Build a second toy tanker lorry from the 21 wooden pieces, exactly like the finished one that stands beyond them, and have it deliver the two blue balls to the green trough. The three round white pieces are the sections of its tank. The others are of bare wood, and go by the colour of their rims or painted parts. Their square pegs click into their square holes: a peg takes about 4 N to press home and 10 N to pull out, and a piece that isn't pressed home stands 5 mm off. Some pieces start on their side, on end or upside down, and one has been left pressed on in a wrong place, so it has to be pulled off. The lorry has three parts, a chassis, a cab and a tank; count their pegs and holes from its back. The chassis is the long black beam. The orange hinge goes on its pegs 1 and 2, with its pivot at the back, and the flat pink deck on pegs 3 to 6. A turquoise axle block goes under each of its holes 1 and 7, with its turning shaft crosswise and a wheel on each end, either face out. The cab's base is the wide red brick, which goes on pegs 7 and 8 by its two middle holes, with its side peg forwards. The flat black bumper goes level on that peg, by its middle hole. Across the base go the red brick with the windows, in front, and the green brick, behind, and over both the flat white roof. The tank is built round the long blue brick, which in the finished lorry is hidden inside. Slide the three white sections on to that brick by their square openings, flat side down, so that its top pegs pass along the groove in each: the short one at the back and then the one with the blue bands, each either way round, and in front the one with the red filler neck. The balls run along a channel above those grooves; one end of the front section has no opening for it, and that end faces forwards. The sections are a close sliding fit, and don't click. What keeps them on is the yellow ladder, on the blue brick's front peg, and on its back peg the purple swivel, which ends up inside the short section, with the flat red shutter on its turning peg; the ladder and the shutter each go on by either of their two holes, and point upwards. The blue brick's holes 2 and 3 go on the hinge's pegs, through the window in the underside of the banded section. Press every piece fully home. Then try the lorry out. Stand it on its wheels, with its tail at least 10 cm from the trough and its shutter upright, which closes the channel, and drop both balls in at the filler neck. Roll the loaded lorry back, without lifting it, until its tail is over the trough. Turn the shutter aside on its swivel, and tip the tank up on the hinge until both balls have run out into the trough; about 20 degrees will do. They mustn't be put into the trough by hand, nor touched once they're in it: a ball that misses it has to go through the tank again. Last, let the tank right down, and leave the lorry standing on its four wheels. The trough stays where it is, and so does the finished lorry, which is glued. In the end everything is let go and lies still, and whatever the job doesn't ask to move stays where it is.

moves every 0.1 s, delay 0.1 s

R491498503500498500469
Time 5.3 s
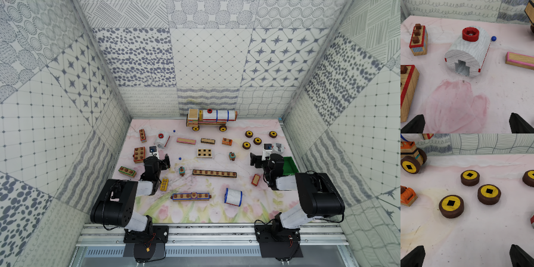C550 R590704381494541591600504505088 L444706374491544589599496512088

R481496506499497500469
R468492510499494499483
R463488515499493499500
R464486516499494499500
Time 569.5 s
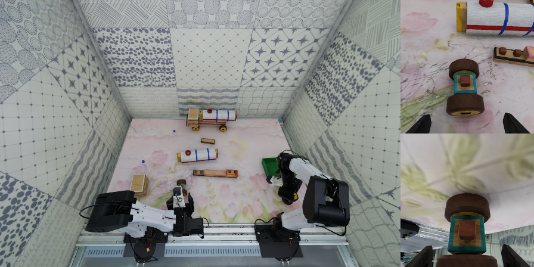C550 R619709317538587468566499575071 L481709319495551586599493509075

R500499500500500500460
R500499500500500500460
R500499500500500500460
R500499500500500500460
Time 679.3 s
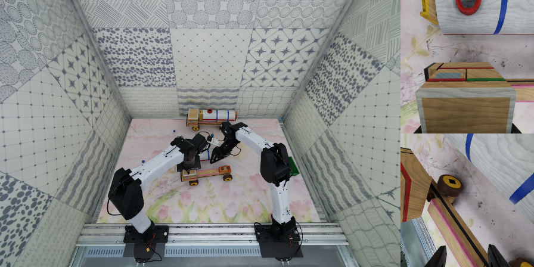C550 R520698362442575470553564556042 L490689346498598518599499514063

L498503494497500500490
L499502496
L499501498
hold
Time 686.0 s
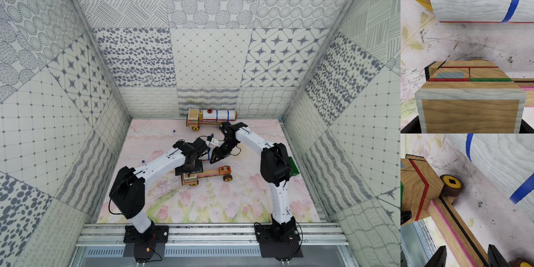C550 R520698362442575470553564556042 L490696344497599514599501514086

L502495502
L502495502
L502495502
L502495502
L502496502
L501496502
L501497501
hold
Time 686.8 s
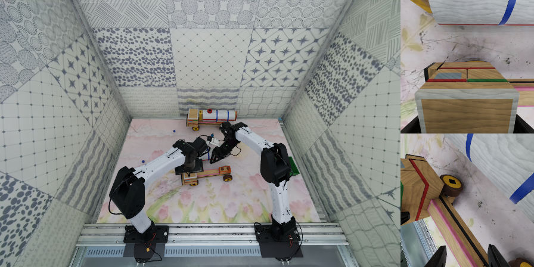C550 R520698362442575470553564556042 L491695345498599515599499514086

hold
hold
hold
R498492499500500500540 L500491499502500499500
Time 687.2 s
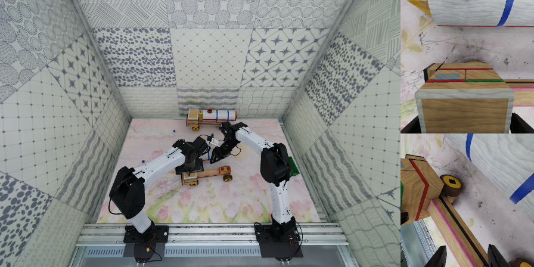C550 R520698362442575470553564556042 L491694345499599516599499514086

R496484498500500500540 L500481498504500497500
R496483501505495500527 L499467498506500495500
R497486503511491499507 L497454497508498493500
R497492503514486498500 L483456499509494492500
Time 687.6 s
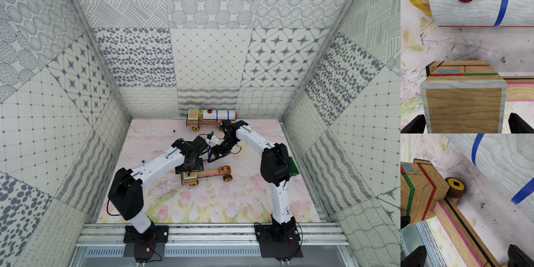C550 R519694363441575471552563557085 L491690344500598518599497514086

R499498502516484497500 L469465500508489493500
R500500503515485497500 L464479499505488495500
R502503504514486496500 L458493500503487497500
R502503505514486496500 L457502500503488497500
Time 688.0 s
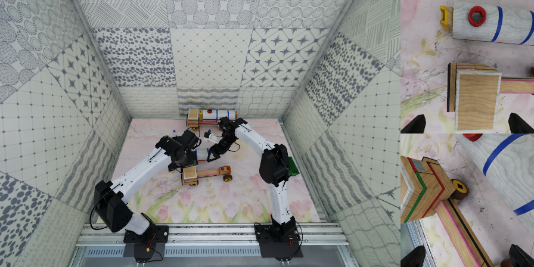C550 R518692364444578474545555570087 L484678345506596527597488522086

R501503506515486496500 L454505501503488496500
R501504504512488496500 L467501503504492496500
R501504505512488496500 L471499505505495495500
R501503507514487496500 L470501506505496495500
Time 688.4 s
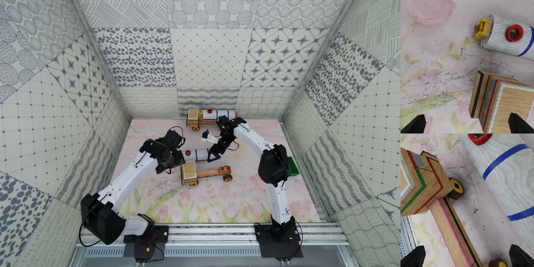C550 R517691365447582477537547580087 L470679345503595530592486535086

R501503507515486496500 L464503505505495495500
R500503508517483495500 L466500505505496495500
R499502511519480495500 L473498505505498496500
R498503513520479494500 L486499504504501497500
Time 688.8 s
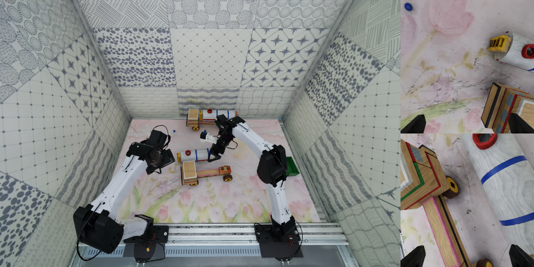C550 R517691367451585481528536589087 L457679346503594533588482543086

R499505512521478494500 L496501502503503498500
R500506512520478493500 L502501501503503498500
R500506513521477493500 L502501501503502498500
R501506518521478493500 L502500502503502498500
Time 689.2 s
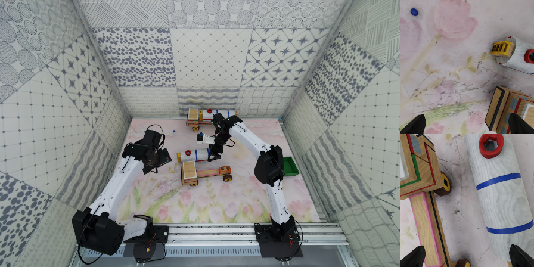C550 R515691370457590488508517598087 L455679347504594534588481543086

R503507520521479492500 L502500502502501498500
R499511524517484494500 L501500502
R495514525512489495500
R492515523508493496500
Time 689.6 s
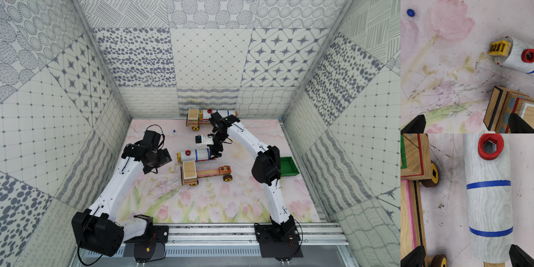C550 R515693374462592494494504600087 L455679347506594535588479542086

R493514518505495496500
R497509509503496496500
R498507505503497497500
R499507502502497497500
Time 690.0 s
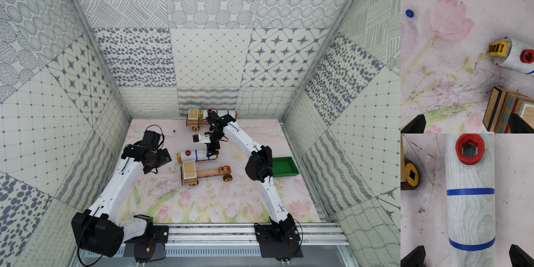C550 R512697380462593496490500600087 L455679347506593536588478541086

R498508503502497497500
R497510505502497497500
R496511505502498497500
R497510503502498497500
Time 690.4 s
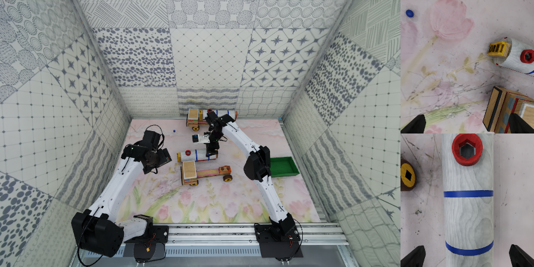C550 R511699381462593496490500599087 L455679347506593536588478541086

R499506502502498497500
R500503502503498497500
R500502502503498498500
R501502501503498497500
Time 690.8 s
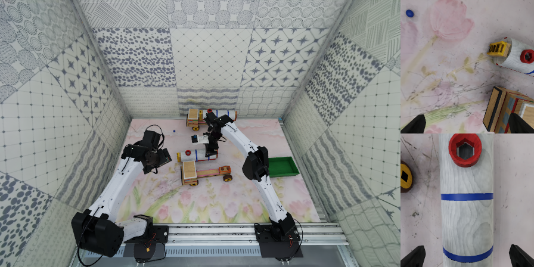C550 R510700381463593496489501599087 L455679347506593536588478541086

R501503501503498497500
R500502501502498498500
R500502501
hold
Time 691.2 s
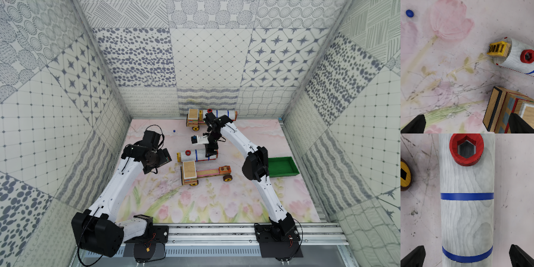C550 R510700381465593497488499599087 L455679347506593536588478541086

hold
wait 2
R498507500
R497512500
R494522498
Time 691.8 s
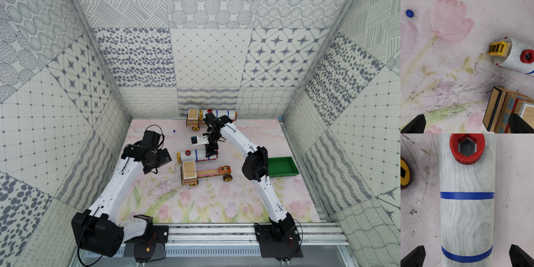C550 R510702381465594496487499599087 L455679347506593536588478541086

R491522499
R490514500
R489509503502501502500
R492510502
